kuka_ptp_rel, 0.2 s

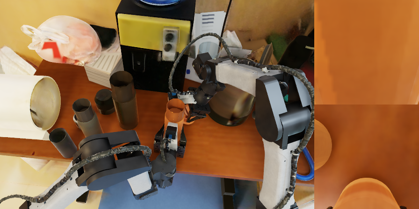R joints 18 120 88 -54 -21 -77, 372 -126 38, -3 36 -93, 100 10 0, 61. L joints -69 138 52 85 -56 -1, 299 -67 49, 98 -21 -1, -21 -98 0, 60. Camera -93 -2 715, 60 -1 -80, -1 -100 1

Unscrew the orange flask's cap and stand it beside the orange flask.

R: PTP_REL {A1 0.02, A2 -0.17, A3 -0.28, A4 0.31, A5 -0.02, A6 0.04}
R: GRIP(42.1)
L: GRIP(42.0)
